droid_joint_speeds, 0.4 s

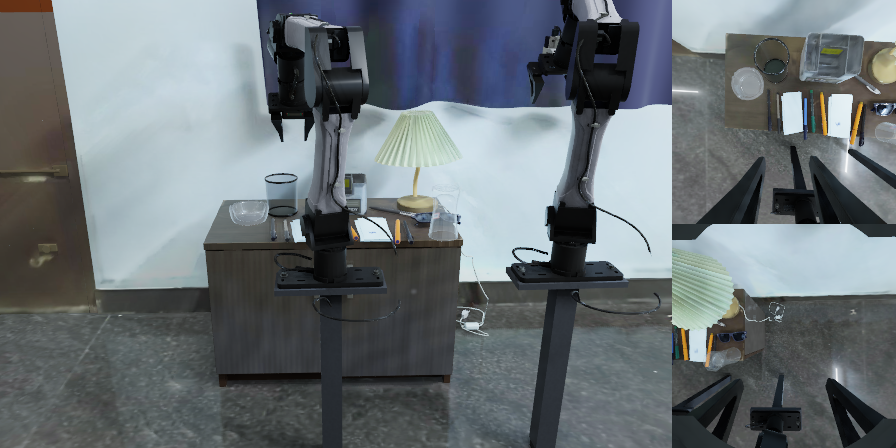R joints -14 77 99 -84 -6 -12, 274 -278 493, 47 0 -88, -2 -100 -1, 92. L joints 17 75 81 -74 6 14, 274 299 417, 37 1 -93, 4 -100 0, 48. Camera -1026 257 691, 94 -4 -35, -4 -100 -1

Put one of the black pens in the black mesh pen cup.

[0.00, 0.00, 0.00, 0.00, 0.00, 0.00, 0.00, 0.15, 0.10, -0.41, 0.40, 0.03, 0.14, 0.65]
